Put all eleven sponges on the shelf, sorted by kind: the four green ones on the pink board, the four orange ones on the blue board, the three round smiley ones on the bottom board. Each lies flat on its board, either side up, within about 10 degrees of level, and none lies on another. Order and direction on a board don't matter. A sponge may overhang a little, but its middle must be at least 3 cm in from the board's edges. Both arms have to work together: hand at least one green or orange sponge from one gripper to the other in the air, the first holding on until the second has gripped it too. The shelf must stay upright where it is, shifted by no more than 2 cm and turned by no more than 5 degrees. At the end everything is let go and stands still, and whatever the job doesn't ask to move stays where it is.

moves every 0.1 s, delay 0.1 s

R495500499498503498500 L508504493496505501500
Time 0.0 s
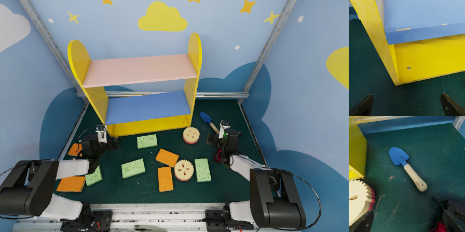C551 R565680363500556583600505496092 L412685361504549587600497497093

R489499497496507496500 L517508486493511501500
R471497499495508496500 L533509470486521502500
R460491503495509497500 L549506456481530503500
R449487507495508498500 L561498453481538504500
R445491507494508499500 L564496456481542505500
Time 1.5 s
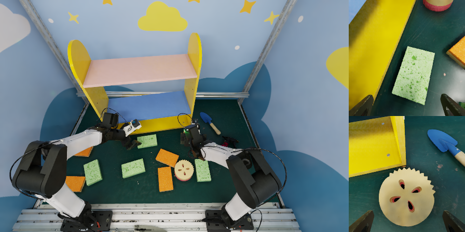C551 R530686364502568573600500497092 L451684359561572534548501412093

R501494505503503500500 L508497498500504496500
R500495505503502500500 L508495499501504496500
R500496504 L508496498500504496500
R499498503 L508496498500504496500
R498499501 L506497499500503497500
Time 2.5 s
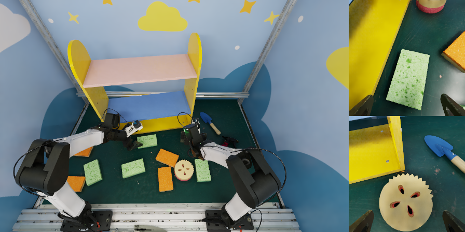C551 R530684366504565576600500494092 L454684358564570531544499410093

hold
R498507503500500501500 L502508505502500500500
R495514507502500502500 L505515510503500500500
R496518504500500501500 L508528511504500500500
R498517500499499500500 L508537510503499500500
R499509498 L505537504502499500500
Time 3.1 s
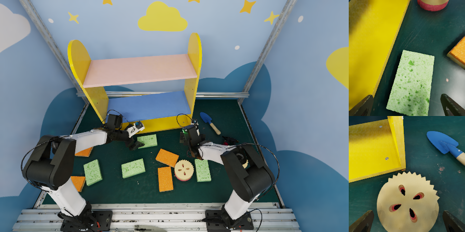C551 R530689367504566575600500494092 L456690361565569532543501410093

R500504498 L501534499499498501500
R501505497 L498521497
R501505496 L497511497498498501500
R501506496 L496507496498497501500
R502506495 L496506496497497501500
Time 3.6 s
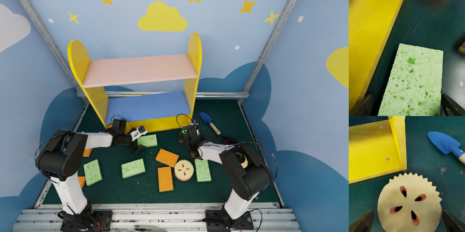C551 R529689368504565576600501494092 L458699361566569531542501409093

R501510497500499500500 L496507496497498501500
R500514499501500501500 L496507495497498501500
R499517500 L496507495498498501494
R499516501 L496507495498498501494
R500514499500500500500 L496505497498498501487
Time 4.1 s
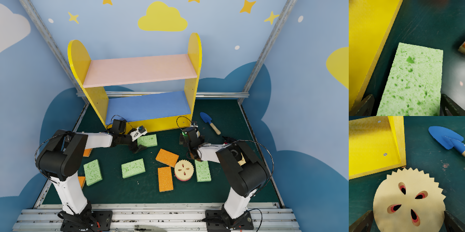C551 R529693367504565576600501494092 L458699360566569531542500409089

R500512499 L497502500499498501487
R500508498499500500494 L498502500500499502487
R501506498499500500494 L498502499500499501487
R501504498499500500487 L498498498499499502487
R501505497499500500487 L497494497499499502487
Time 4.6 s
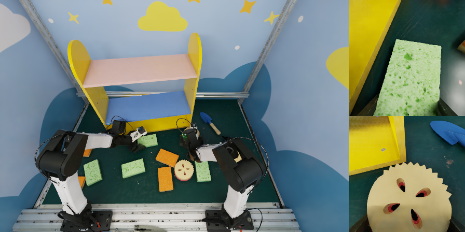C551 R529696367504565576600501494086 L457700360565569531543499410068

R501505497498500499487 L498488499499500502487
R501505496498500499494 L498481500500500502487
R502502495497500499494 L498481500501500501494
R502498494497500499494 L499482501502500501494
R502491495498500499504 L500483503503501500494
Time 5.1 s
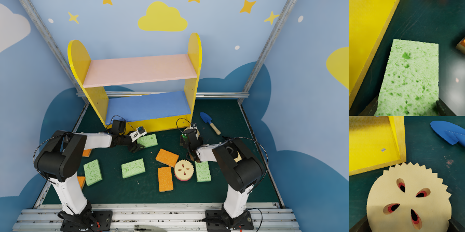C551 R529696367504565576600501494085 L457699359564571529544497410067

R501484497 L501484504503501500504
R501484497 L501484505503501499500
R500485499 L502483505504501499500
R499487501 L502484505504501499500
R499488501 L502487504504501499500
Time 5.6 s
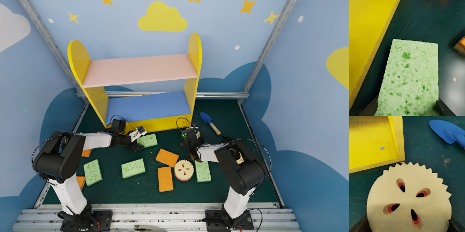C551 R530695366505567574600499494085 L457698359564571529544497410066

R499488502 L501494503
R498487502
R498488503
R498492502
R500497501
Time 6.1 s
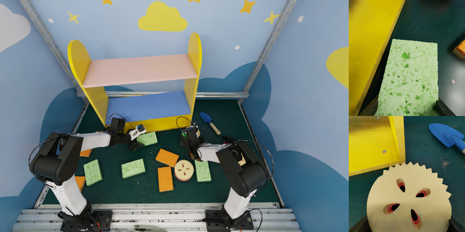C551 R529693367504566575600500494085 L457695360564570531544500410066

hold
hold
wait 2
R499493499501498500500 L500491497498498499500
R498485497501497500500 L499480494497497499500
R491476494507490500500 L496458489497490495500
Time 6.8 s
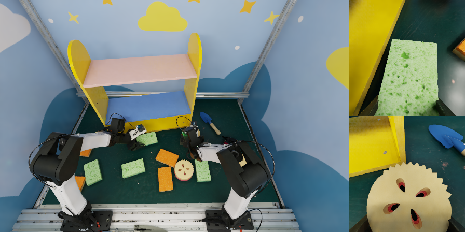C551 R529692367504566575600500494085 L457695359564570531544500410066

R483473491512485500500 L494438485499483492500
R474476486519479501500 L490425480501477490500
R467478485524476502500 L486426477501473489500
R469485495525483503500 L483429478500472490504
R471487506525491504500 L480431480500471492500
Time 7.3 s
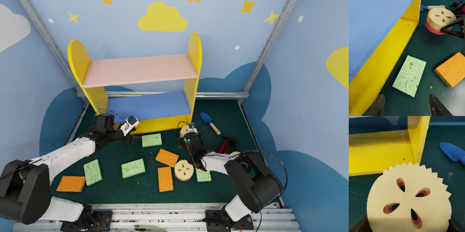C551 R524685361489554584599500512085 L455665354565558549560501420060

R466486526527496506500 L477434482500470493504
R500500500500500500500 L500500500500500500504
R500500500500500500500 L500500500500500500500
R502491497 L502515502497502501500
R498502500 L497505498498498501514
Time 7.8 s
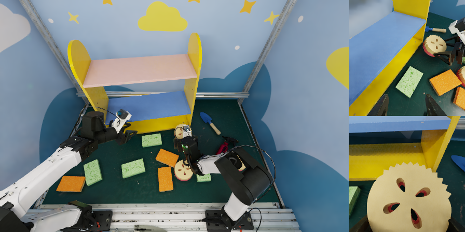C551 R516682363483542589598500519085 L454649350561552559570499428051

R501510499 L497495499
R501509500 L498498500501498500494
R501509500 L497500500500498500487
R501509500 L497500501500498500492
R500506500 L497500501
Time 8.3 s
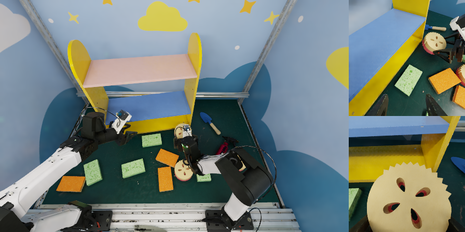C551 R516683363483542589598500519085 L454649349561552559570499428052

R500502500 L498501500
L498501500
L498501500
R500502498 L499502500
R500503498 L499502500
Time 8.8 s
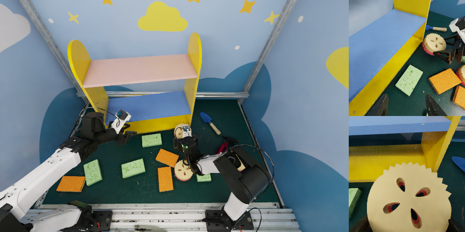C551 R516683363482541589598501519085 L453649349561552560570500429051

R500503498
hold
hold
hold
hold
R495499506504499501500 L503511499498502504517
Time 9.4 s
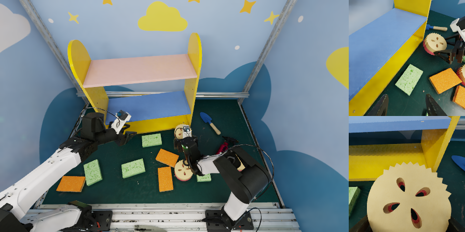C551 R517684363483542589598501519085 L453649349560552560571499429051

R490498512508498502500 L506522498495504508517
R482497522514499503500 L513535500492510512520
R475490531519500504500 L519546504490515515512
R470486540521500504500 L523549518494522513515
R468482544522500504500 L525546530499527510510
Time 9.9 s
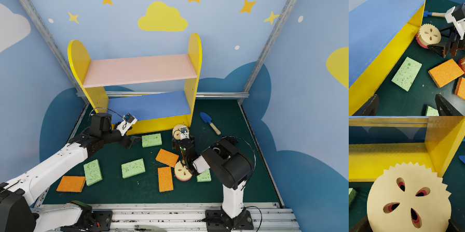C551 R512690368481536591598500521084 L456660350559563551565500424080

R475485543516501503500 L522545533502525505510
R481491540511500501500 L518543532503521502505
R487493541506500500500 L511534521502513500500
R489497543503500499500 L509526514501507499500
R494500537502501499500 L508512507502505498500
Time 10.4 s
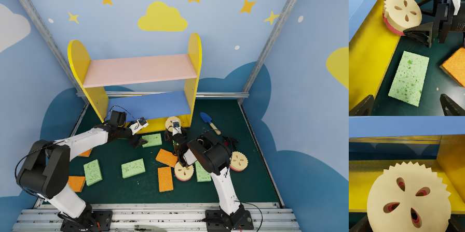C551 R502689383478521595598500522084 L461681360562571534548501412092

R497506529500501499500 L507504505502504498500
R499509515 L506502502501504498500
R500507508 L506504500499504498500
R501502505 L506505499499504498500
R501501505 L505505499499503498500
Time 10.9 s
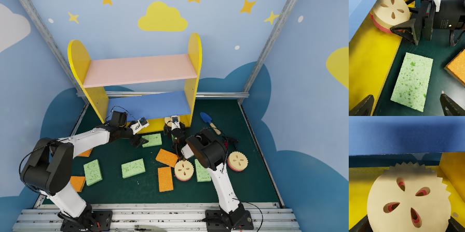C551 R501690391479519596598501521084 L461682361562570535547503412092

R501501505 L504504500499503499500
R500501505500501498500 L503501500
R500504505500501499514 L503499501
R501509504501501499509 L501498501
R502516501500501499506
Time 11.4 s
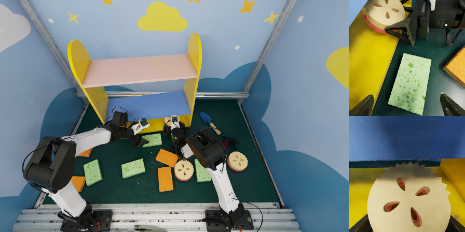C551 R500690392479519596598501521089 L462683361564569533544502410092

R503517500
R502508500 L500502498
R502505499 L500502498
R505500489 L499502498
R507494480502502501500 L499501499
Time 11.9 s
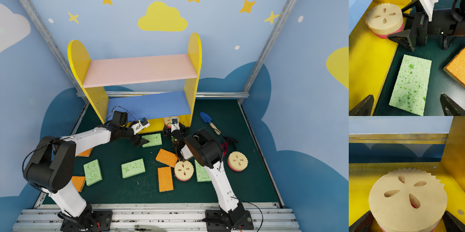C551 R500694392479519596598500521091 L463682362564569533544502410092

R510489466500502501500
R513484458499503500500
R510477451495503498500
R506470450493503498500
R505460444490505498500
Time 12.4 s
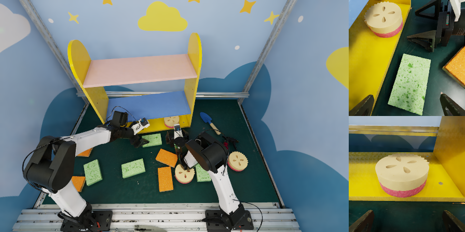C551 R505694377481525595598497521092 L463683361564569533544501410092

R507460437486507496500
R509469428484508495500
R511480424482510494500
R511497420481511494500
R511507418481512494500
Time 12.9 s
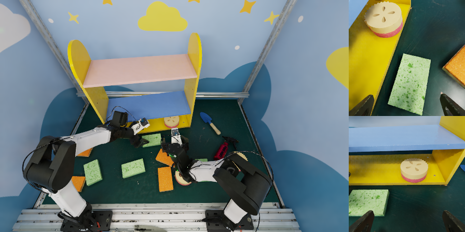C551 R501673351481535592598501520092 L463683361564569533544501410092

R513515416482511493500
R516515417483511494500
R515514420485511494500
R514513422486511495500
R510517432489509496500
